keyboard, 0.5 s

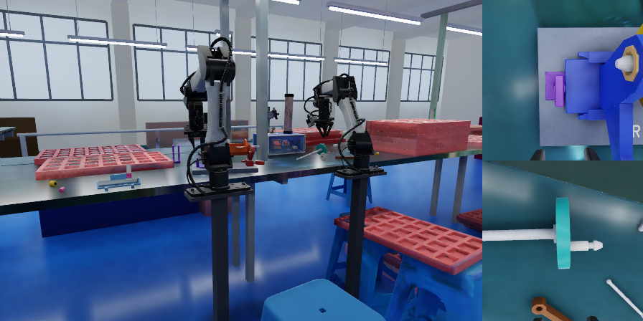R 463 167 1672, 11 99 10, 74 -15 66, 27. L -182 173 1251, -3 93 37, 99 -3 16, 24. Camera 288, 0 18 98, 100 0 0

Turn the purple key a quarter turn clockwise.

R> x1 L> x1
